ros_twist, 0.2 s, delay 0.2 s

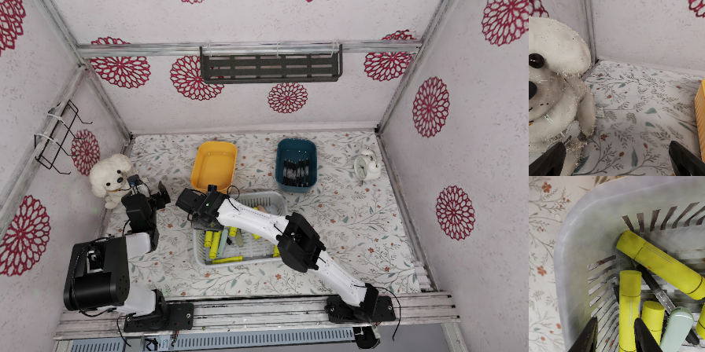R 281 178 74, 26 24 -94, -5 -96 -26, 32. L 395 383 130, 91 27 -30, 29 -96 1, 92. Camera -113 1 951, 55 -3 -83, -4 -100 1

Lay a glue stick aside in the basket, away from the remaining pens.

right_twist: {linear: {x: 0.001, y: -0.002, z: -0.015}, angular: {x: -0.02, y: 0.01, z: -0.04}}
right_gripper: {position: 0.034}
left_twist: {linear: {x: 0.000, y: 0.000, z: 0.000}, angular: {x: 0.00, y: 0.00, z: 0.00}}
left_gripper: {position: 0.092}
